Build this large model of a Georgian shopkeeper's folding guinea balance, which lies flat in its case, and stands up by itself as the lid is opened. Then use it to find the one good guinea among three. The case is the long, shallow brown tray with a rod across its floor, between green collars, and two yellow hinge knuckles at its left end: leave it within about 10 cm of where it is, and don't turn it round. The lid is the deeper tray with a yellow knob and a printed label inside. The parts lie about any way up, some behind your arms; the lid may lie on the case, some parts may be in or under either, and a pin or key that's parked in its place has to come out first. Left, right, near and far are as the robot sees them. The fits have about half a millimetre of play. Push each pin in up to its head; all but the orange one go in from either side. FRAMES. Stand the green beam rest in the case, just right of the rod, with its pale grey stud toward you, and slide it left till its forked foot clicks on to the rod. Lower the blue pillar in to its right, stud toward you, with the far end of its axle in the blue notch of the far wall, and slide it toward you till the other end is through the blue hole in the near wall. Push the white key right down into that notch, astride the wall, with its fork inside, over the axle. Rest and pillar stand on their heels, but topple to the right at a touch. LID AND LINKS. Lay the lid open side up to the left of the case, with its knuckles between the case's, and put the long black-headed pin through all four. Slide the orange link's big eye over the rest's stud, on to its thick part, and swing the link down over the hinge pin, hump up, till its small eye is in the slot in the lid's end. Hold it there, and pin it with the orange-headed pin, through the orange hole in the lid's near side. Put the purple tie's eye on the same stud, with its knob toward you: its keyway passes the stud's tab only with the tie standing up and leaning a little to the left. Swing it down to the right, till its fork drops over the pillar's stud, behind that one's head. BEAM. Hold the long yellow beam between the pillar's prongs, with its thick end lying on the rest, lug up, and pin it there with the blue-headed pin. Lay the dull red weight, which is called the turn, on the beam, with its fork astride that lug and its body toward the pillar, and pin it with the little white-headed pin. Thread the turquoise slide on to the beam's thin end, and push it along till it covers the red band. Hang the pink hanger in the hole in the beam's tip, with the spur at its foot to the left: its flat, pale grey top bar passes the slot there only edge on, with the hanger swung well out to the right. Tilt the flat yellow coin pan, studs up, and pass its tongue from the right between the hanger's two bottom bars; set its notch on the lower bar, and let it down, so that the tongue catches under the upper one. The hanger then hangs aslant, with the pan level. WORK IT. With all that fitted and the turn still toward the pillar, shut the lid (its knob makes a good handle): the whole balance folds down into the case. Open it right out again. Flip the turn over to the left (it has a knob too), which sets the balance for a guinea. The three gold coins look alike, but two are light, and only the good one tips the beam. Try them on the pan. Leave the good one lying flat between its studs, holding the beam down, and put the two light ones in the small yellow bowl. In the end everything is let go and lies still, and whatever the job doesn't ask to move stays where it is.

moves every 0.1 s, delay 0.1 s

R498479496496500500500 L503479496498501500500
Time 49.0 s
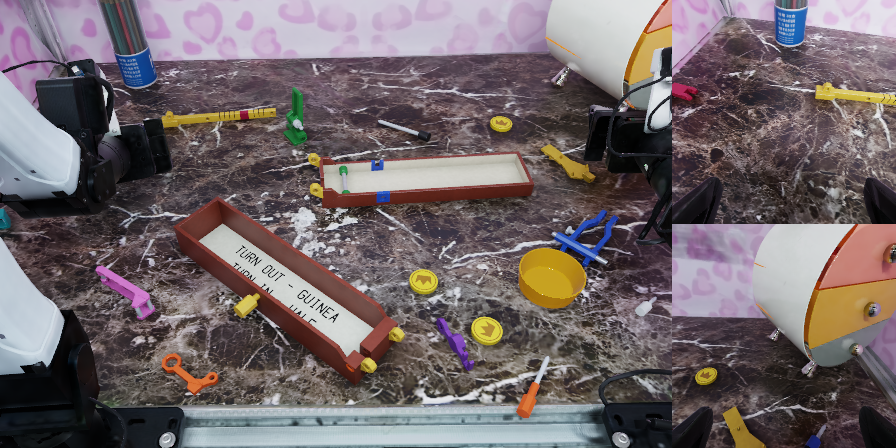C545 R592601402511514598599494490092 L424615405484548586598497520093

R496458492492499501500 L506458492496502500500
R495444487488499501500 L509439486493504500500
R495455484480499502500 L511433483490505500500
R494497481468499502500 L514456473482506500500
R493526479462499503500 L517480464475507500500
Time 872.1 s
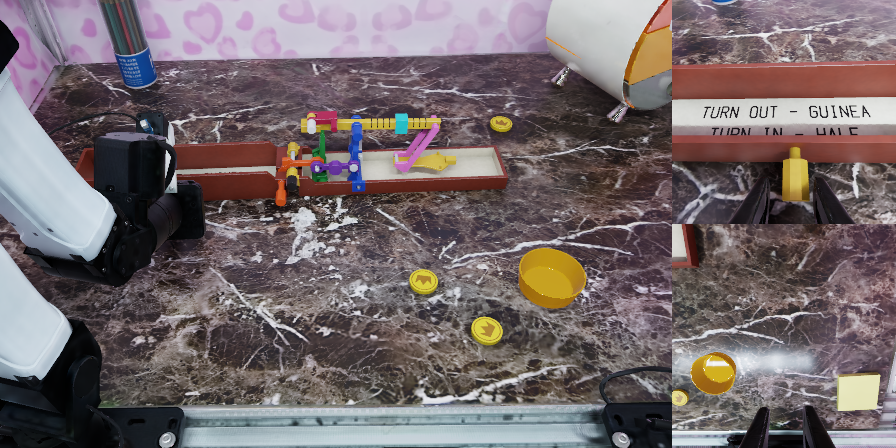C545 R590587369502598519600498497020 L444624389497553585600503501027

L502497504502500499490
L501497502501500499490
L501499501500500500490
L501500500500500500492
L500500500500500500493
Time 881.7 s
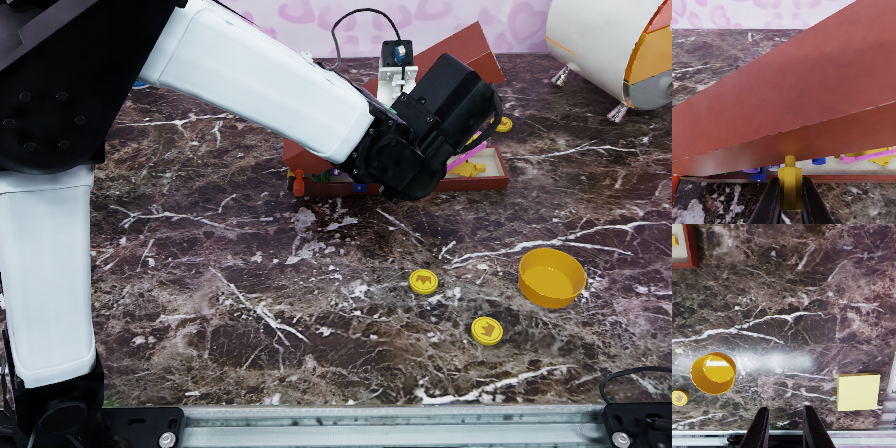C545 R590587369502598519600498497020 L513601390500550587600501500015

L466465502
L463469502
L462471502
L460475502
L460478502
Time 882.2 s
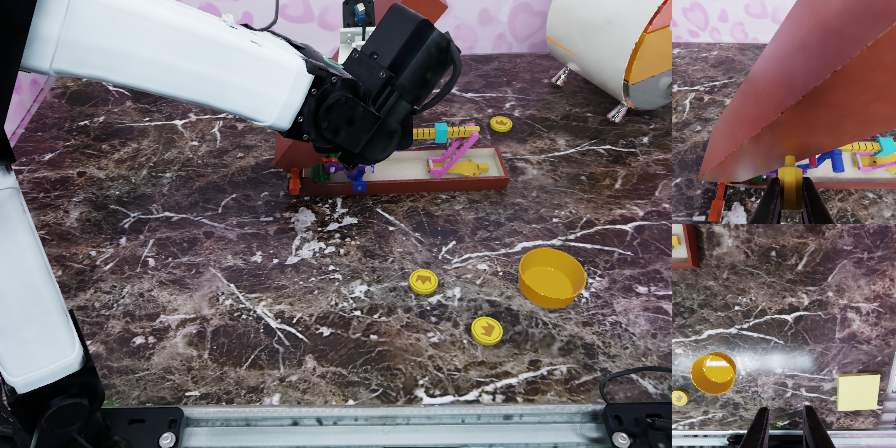C545 R590587369502598519600498497020 L502591390500550587600500500015

L458481501500500502500
L458485501
L457489501
L458492501
L458495502
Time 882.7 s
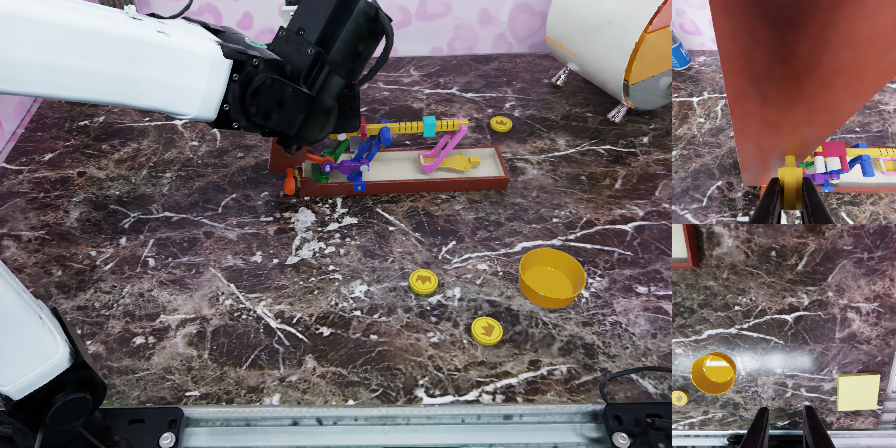C545 R590587369502598519600498497020 L487586390498550587600501502015

L460498502
L462502502
L464504501
L466507501
L468509502
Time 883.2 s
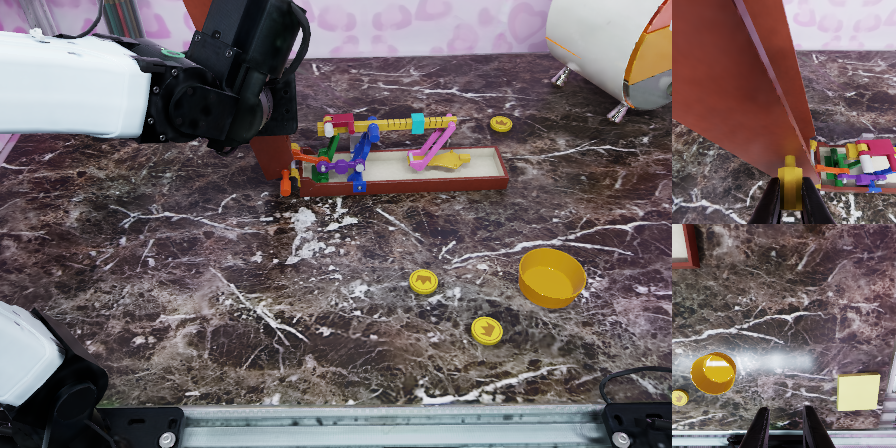C545 R590587369502598519600498497020 L471587389495550586600504503015

L471511502501503499500
L474511502501504498500
L478511503502505497500
L481510504503506495500
L485509505505507494500
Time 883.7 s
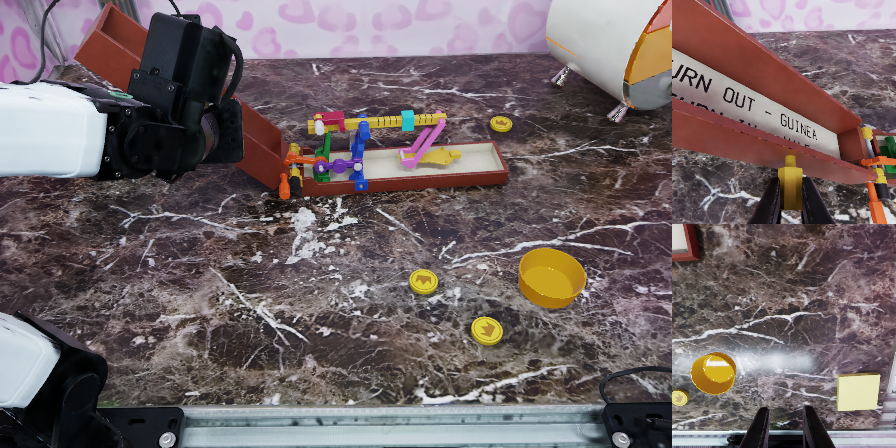C545 R590587369502598519600498497020 L455598388490555583599508507015

L488506506507507494500
L491505508508507495500
L491504509509507495500
L492505510509507496500
L492507511509506497500
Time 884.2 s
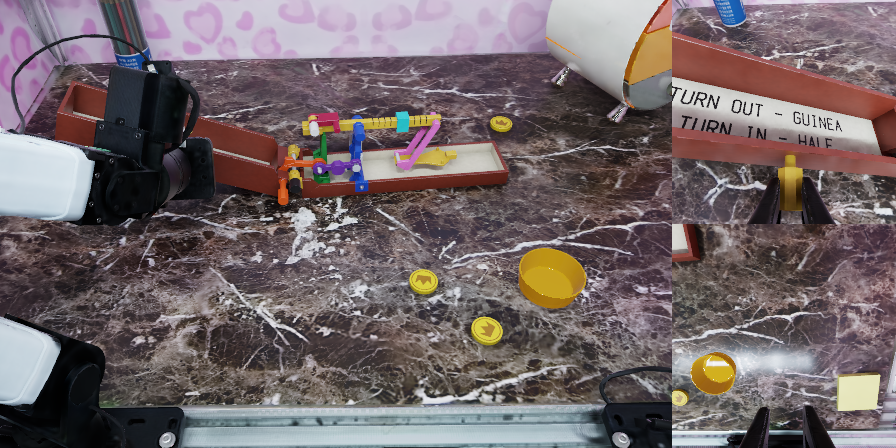C545 R590587369502598519600498497020 L448610387494557582600504505015

L494507511509505498500
L495506511509505499500
L497502511509504499500
L498500511509504499500
L499493510509504500500
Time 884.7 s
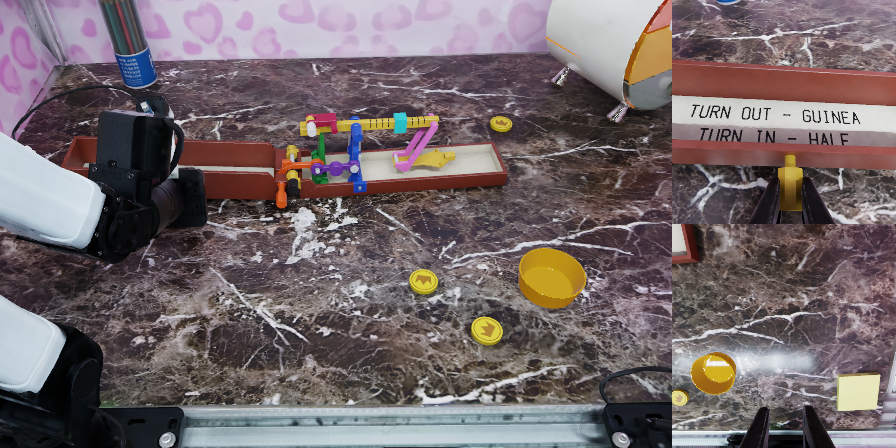C545 R590587369502598519600498497020 L445620387495557582600503504015

L499492510509504500500
L499491510508503500500
L500491510508503499500
L499491509508503499500
L500492509507503499500
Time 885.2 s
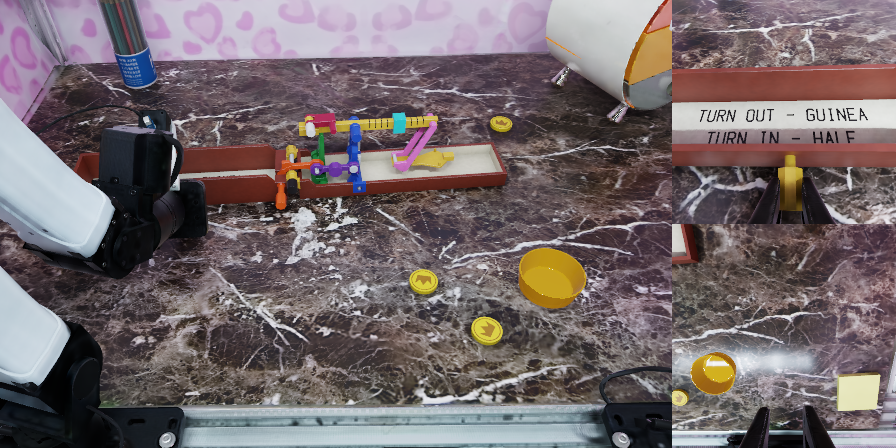C545 R590587369502598519600498497020 L445623387496555583600503503015

L500493509506503499500
L500496508505502500500
L500499506504502499500
L500500505503502499500
L500500503502502499500
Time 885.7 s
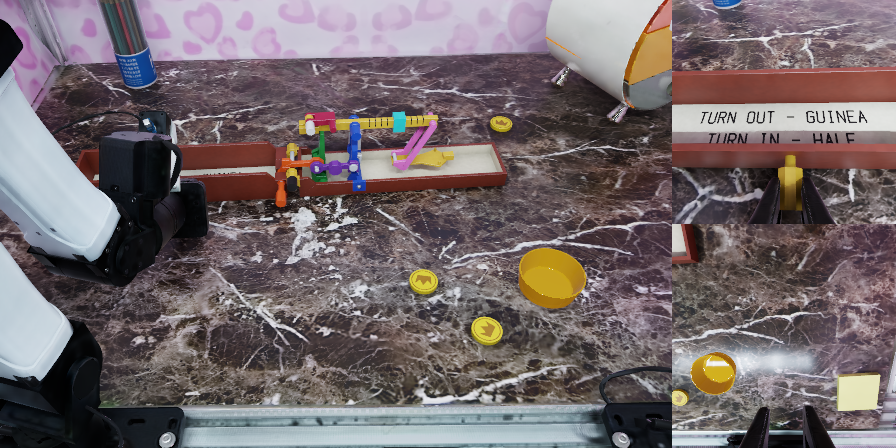C545 R590587369502598519600498497020 L445623389496551586600503503015

L500500502
L499500501500502499514
L499500501500502499512
L500499502500502499508
L501495503502503499500
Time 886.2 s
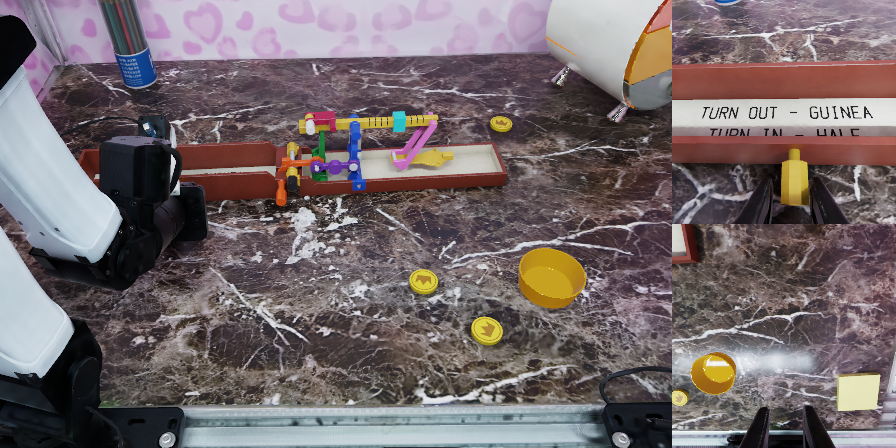C545 R590587369502598519600498497020 L444625388495552585600503503026

L503493504502503499500
L502493504503502500500
L502493503
L501493504
L501493503
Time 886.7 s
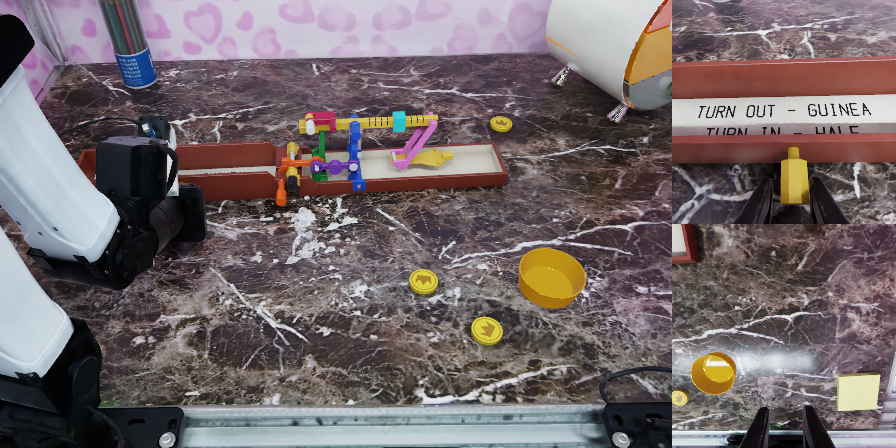C545 R590587369502598519600498497020 L444625388498553585600503501026

L501493503
L500494503
L500497502
hold
hold
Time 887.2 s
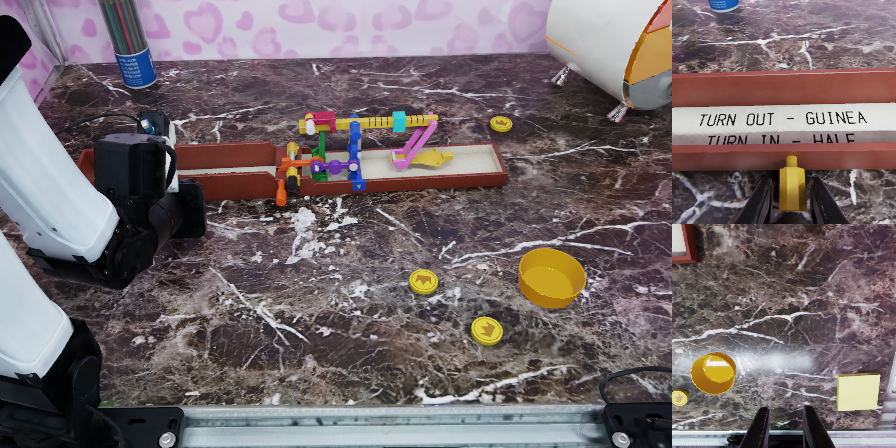C545 R590587369502598519600498497020 L445623389498550587600503501026

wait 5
L500502499
hold
hold
R494507512503500501511 L501499496
R488514524506499501511 L502496493
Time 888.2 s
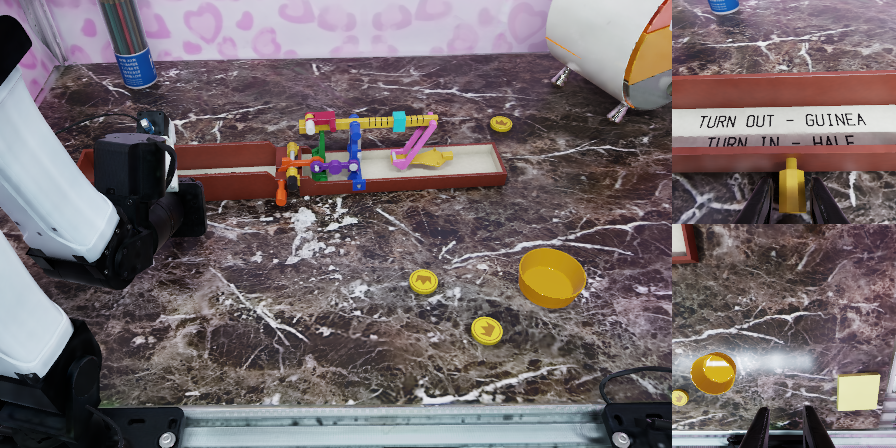C545 R590587370502598519600498497024 L445623389498550587600503501026

R487516527506499501506 L502496492
R485521532507500500506 L500495489498499499500
R485521537509502500506 L499498486497499500500
R487518533509502500500 L498500486496499500500
R488518534510502500510 L498499484496498500500
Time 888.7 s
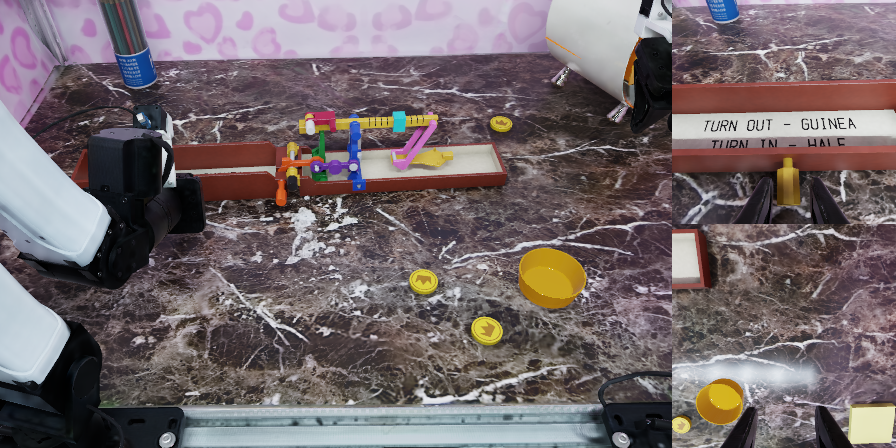C545 R584594380501597526600499500036 L445619388499548588600502500026

R488517536511503500510 L497497482495498500500
R485520541512502500512 L505490482497498500500
R484522544512502500507 L512486484497498500500
R488517535511502500500 L511494487495497501500
R488515536511503500500 L515496495496495501500
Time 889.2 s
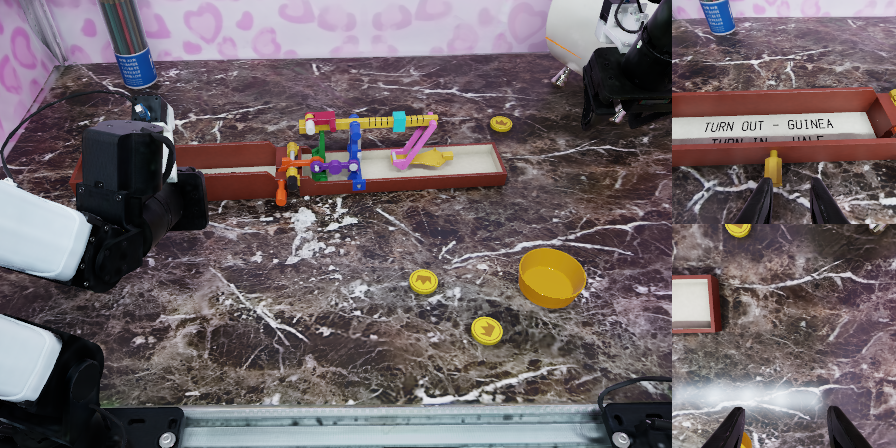C545 R579602393501594535600499500051 L450613383503547588600501497026

R487515538512503500500 L521494502498494501500
R485519541512502500500 L528492505501495501500
R484521543513502500500 L528488507503493500495
R484520544513502500500 L527486508504492500495
R484518543514502500500 L527484509505492499500
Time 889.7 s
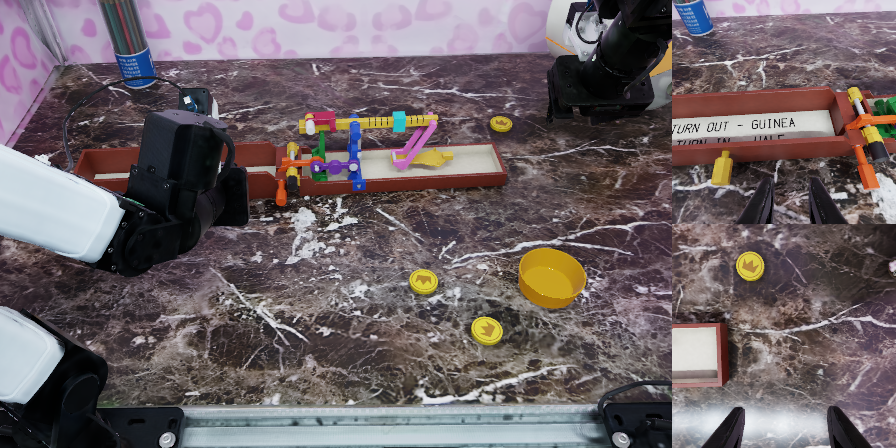C545 R574609406501590544600499499051 L464611384502547588600503496022

R483517544514502500500 L528483510505492499500
R483515546515502500500 L529484509505492500500
R483514546515502501500 L529484509505492500500
R483512548516502501500 L529484509505492501500
R482507550517503501500 L528485508505492501500
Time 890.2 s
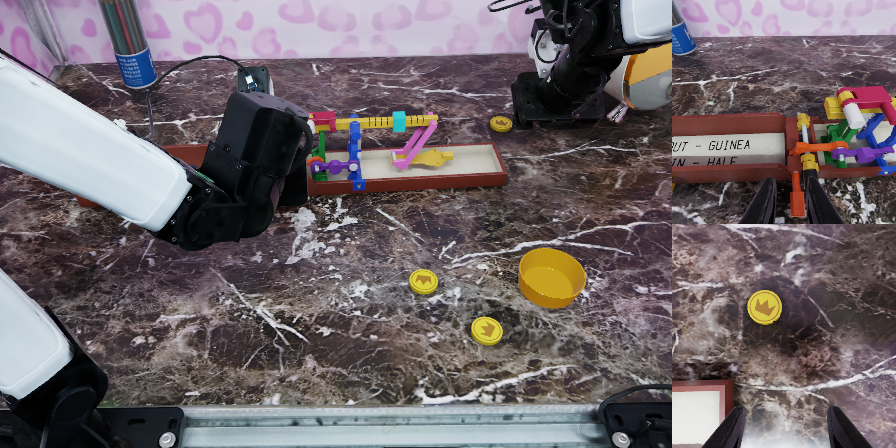C545 R568621419502585552600498500051 L480605388501542591600501499022

R482505549517503501500 L527486507504493501500
R486500538514502501500 L516490504503494501500
R492495525511502501500 L512492504502494502500
R497491516508502501500 L510494503502494502500
R498490513507502501500 L513494503502495502500
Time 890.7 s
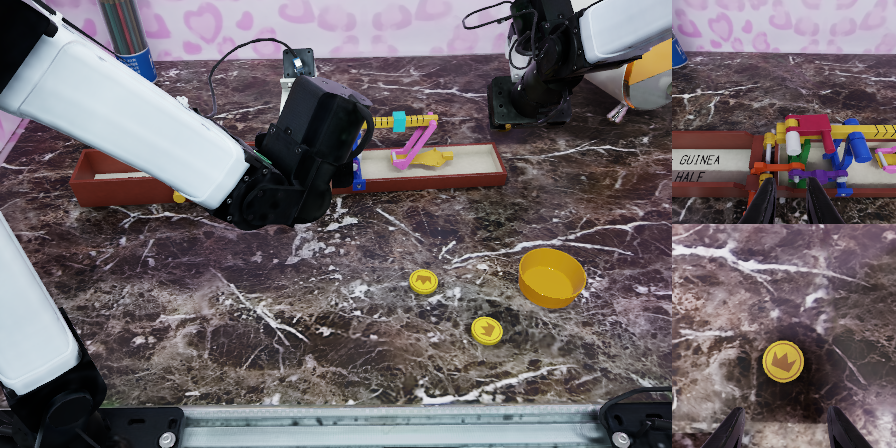C545 R564624429502580560600498499051 L490602391498538593600501502022

R498492511506502501500 L511494502502496502500
R498493509505502501500 L507494501501496502500
R498495507504501501500 L505495501501496502500
R498497505 L505496501501497502500
R499499502 L505497501501497502500
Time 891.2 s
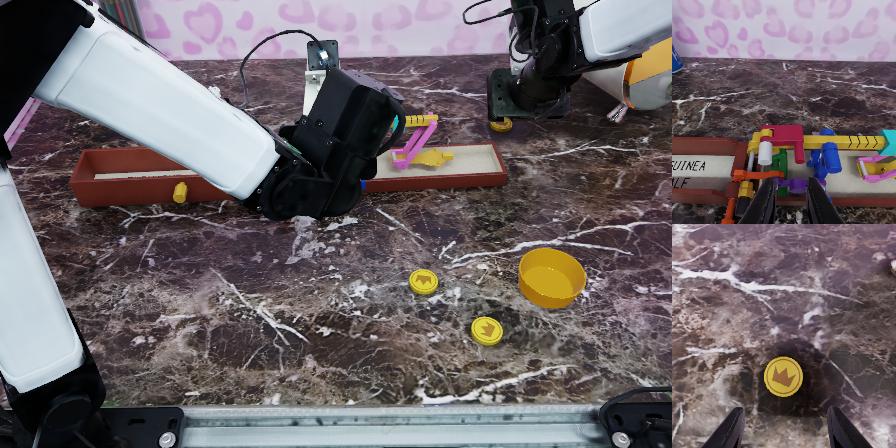C545 R564622431502577564600499497051 L496600392497535593600501503022

L505497501501497502500
R499502499 L504496501501497502500
R500502499 L502496500500497502500
R500502499 L499498499500497502500
L498499499500497502500
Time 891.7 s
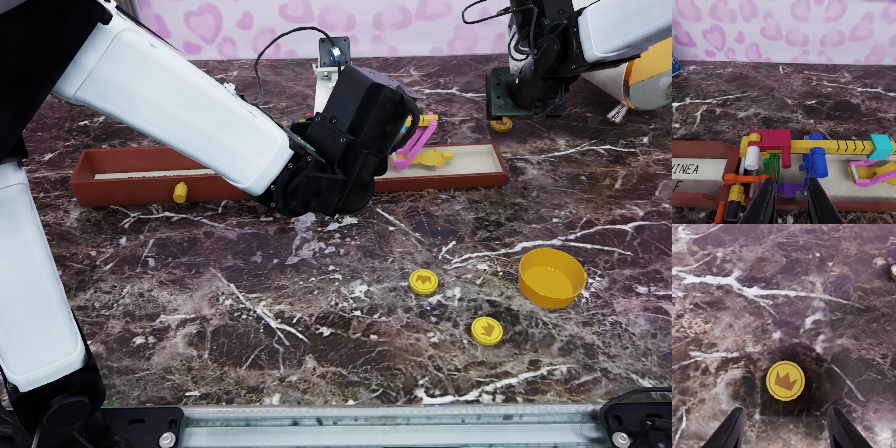C545 R564622432502577564600499497051 L498599393496535594600501503022

L497500498500497502500
L498500498500498502500
L498499499
hold
hold
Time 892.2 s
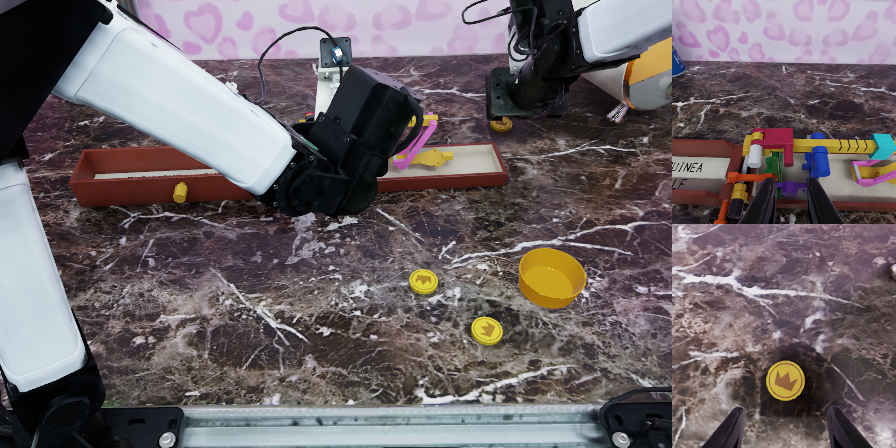C545 R564622432502577564600499497051 L497599392494535594600503505022

hold
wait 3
L499505505
L498511510499501499500
L499510510
L499511512
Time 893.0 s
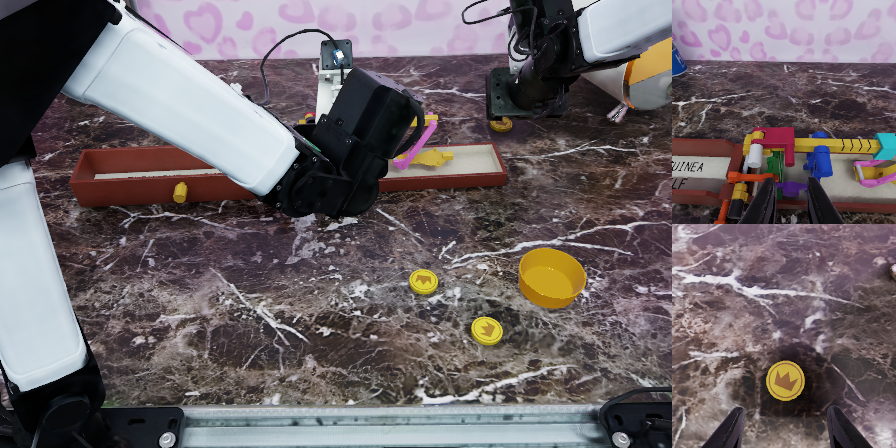C545 R564622432502577564600499497051 L497601393493535593600503506022

L500509512500503498500
L501508510500503498500
L501507510500503499500
L501505509
L501504508
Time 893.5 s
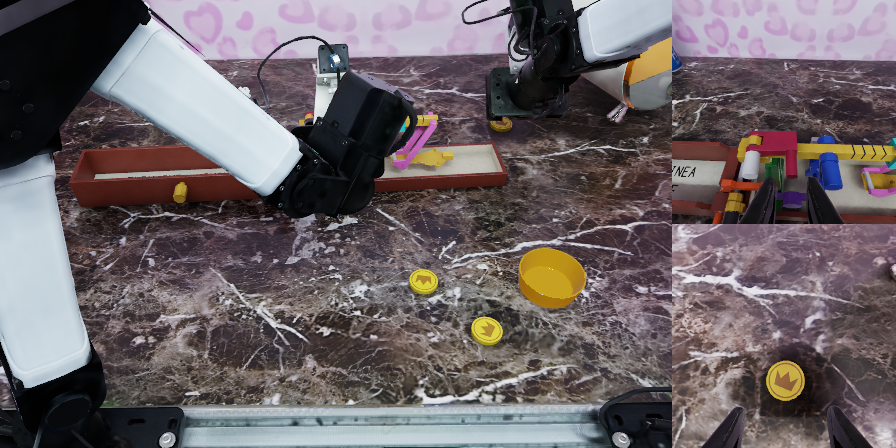C545 R564622432502577564600499497051 L497604397494535593600503506022

L501504509
L502503510
L502502509
L502500509
L502499509501502498500
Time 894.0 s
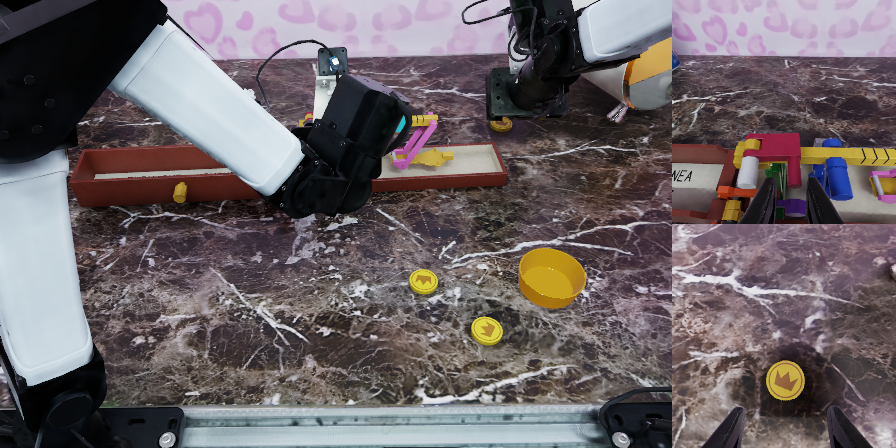C545 R564622432502577564600499497051 L496606399494536593600503505022

L502498508
L502499506
L503499505
L503498504
L502499504500502499495
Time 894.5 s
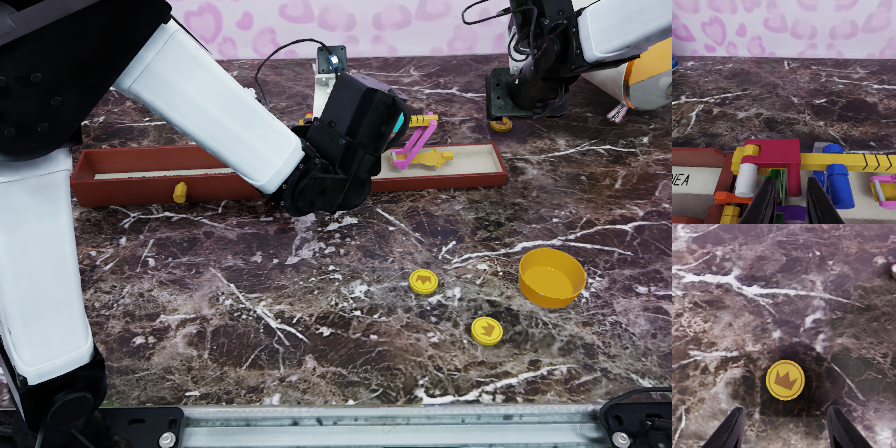C545 R564622432502577564600499497051 L496606400494536593600503505022

L502499503500502499495
L501499502500501499490
L501499501500501499491
L501499501500500500493
L500500500500500500495
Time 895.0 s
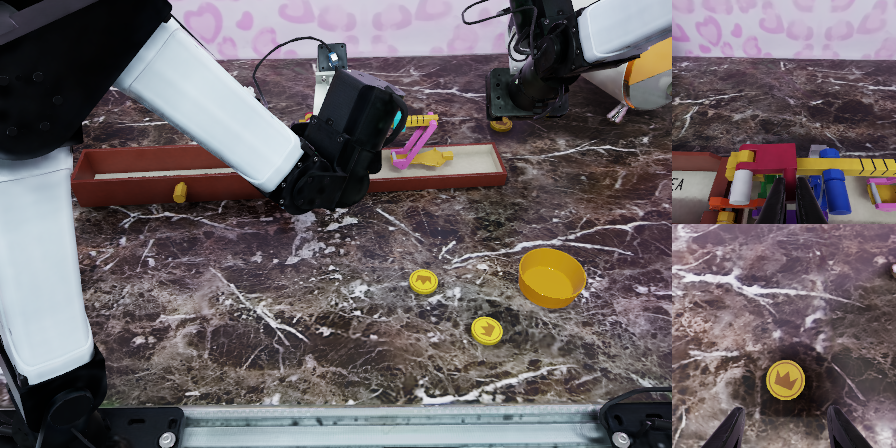C545 R564622431502577564600499497051 L497605401496536593600502504008

L500500500500500500495
L499500500500500500495
L499500500500500500495
L499500500500500500505
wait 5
L499497499
L499495499
L498492499
L497489499
L495485499
L493481499
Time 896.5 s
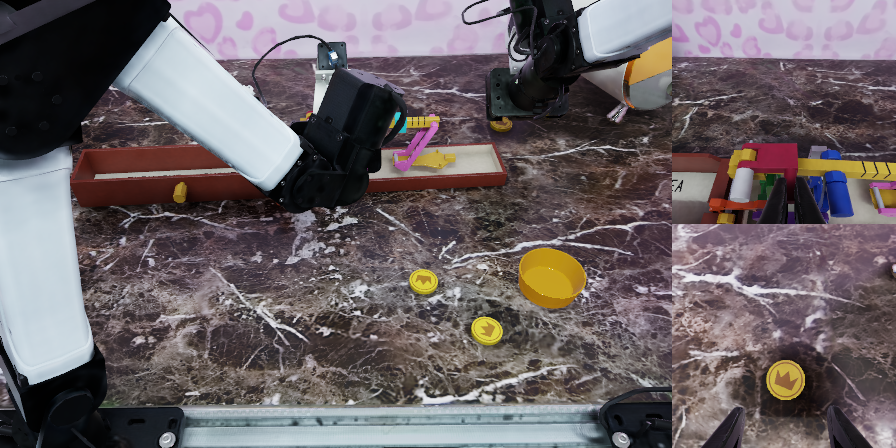C545 R564622431502577564600500498051 L496605401496536593600502503007

L490480498
L487482498
L484487497
L481491496
L479496496
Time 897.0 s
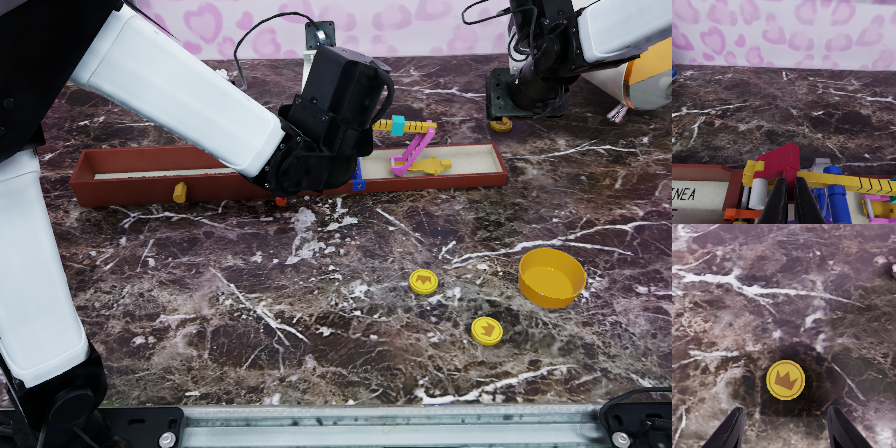C545 R564622431502577564600500498051 L493599401497535594600500503007

L479498496
L480501496
L481504496
L483509496
L485512496
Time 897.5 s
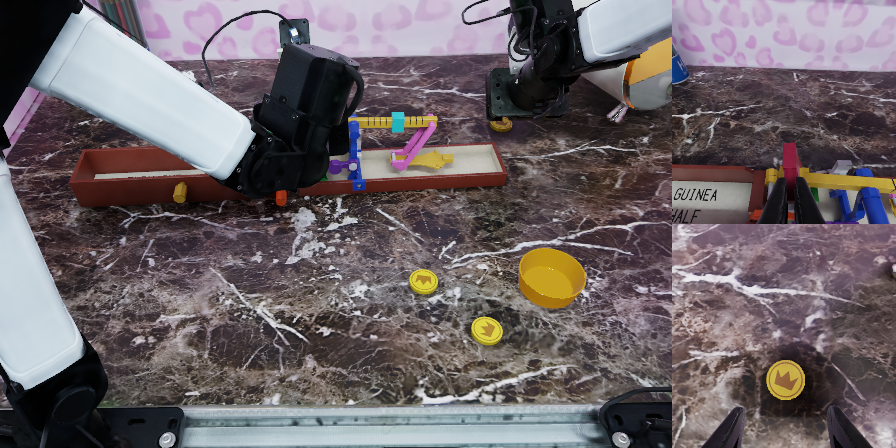C545 R564622431502577564600500498051 L486599401497535594600500504007

L488511496
L490511496
L493511497
L494511497
L496510497
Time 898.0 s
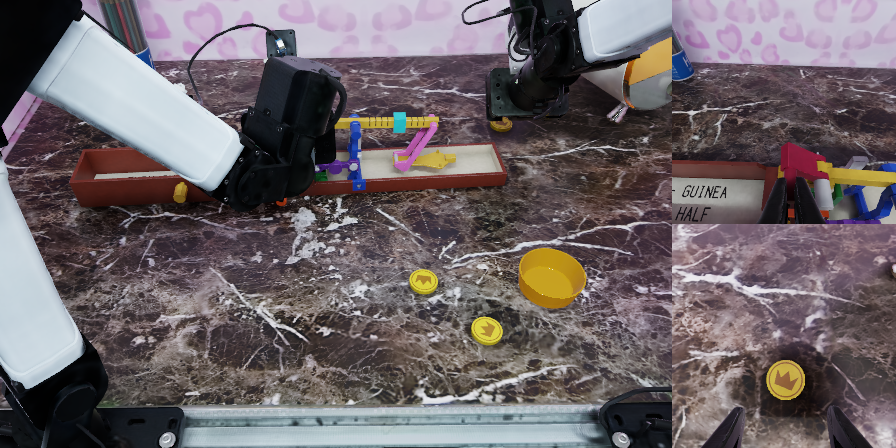C545 R564622431502577564600500498051 L483601400496535594600501504007

L497511497
L498512498
L498512498
L499509498500500501514
L499506498500500501514
